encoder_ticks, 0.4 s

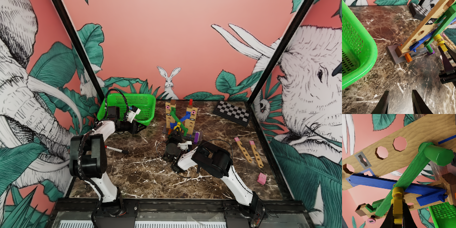R joints 59 134 67 78 74 105, 384 14 135, 96 -28 4, 15 39 -91, 10. L joints 7 100 64 -25 52 23, 398 216 142, 38 -76 -53, -63 -63 45, 32. Camera -122 54 879, 64 0 -77, 1 -100 1
2723,3576,2812,2933,2888,3239,10,2127,3186,2776,1764,2642,2312,32

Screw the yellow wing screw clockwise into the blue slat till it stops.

2719,3513,2792,2765,2877,3352,3,2127,3186,2776,1764,2642,2312,32
